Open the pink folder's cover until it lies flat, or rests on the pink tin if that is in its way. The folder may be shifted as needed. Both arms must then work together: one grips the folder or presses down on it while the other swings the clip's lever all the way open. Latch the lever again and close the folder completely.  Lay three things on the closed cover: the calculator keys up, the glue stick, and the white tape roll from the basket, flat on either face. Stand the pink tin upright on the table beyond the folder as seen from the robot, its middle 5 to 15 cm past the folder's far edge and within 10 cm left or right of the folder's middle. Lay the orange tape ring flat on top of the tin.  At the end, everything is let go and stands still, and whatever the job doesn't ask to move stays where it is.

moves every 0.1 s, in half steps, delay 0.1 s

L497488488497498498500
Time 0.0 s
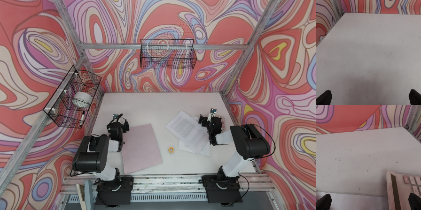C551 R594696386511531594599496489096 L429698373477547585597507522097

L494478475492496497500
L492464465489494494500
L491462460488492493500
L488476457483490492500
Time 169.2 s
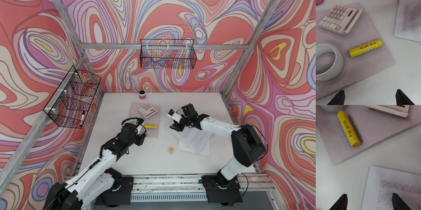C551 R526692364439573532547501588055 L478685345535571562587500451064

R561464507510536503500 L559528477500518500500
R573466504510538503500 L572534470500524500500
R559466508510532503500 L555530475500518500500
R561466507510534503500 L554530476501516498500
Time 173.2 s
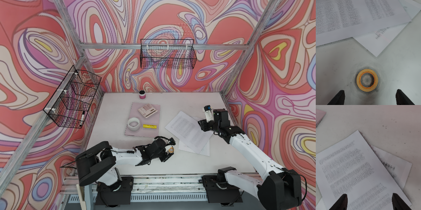C551 R574677362479568570595498531056 L523705326561571535550500413064

L507514508
L515526517500498500500
L521532522
L526520525504496495500
L526496525506498489500
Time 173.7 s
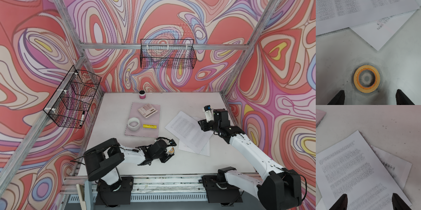C551 R574677362479568570595498531056 L524712326558574533550500413064

L523490523507498488500
L520492520506498489500
L516500515505498491500
L513504515504498495500
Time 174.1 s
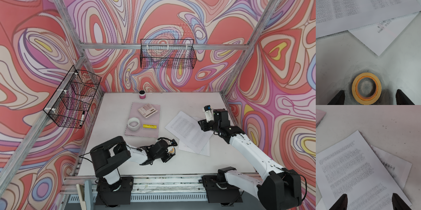C551 R574677362479568570595498531056 L526714327560573534550500413064

L512502514505498494500
L512502514505498494500
L512500514505498494500
L506500512
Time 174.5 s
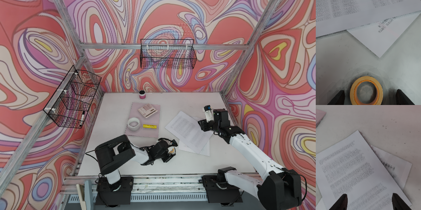C551 R574677362479568570595498531056 L527716328561572535549500413064

L503500510
L498500509500498500495
L498500509500498500495
L499500507500498500494
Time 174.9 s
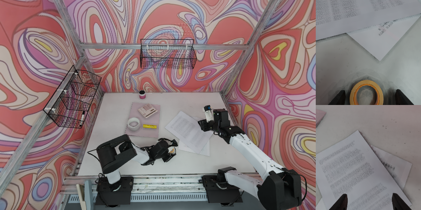C551 R574677362479568570595498531056 L528716328561571535549500413061

L499500507500498500494
L498500506500498500494
L499500504500498500494
L499500504500498500494
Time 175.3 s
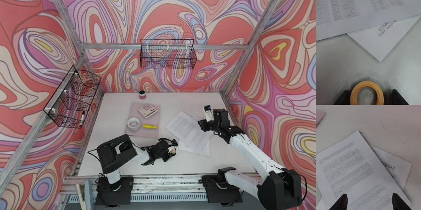C551 R574677362479568570595498531056 L528716329561571535550501413053

L498500503500498500494
L498500503500498500494
L499500502500498500494
L499500502500498500494
